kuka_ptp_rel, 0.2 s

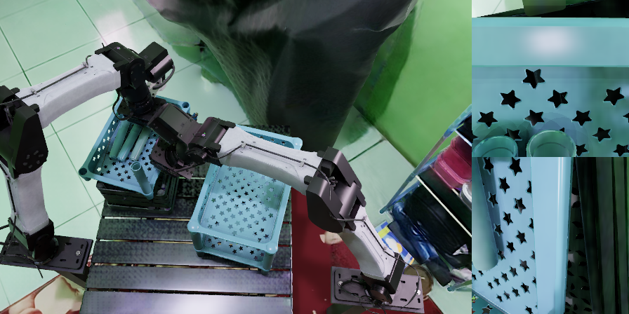R joints 68 128 115 -43 -7 80, 198 136 139, 10 57 -82, -15 -80 -58, 12. L joints -33 112 97 -72 0 -23, 320 190 121, 5 -2 -100, -19 -98 1, 21. Camera -216 -87 984, 48 5 -88, 11 -99 0

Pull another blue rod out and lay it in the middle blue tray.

R: GRIP(0.0)
L: PTP_REL {A1 0.05, A2 0.11, A3 0.11, A4 -0.13, A5 0.08, A6 0.15}
L: GRIP(19.4)
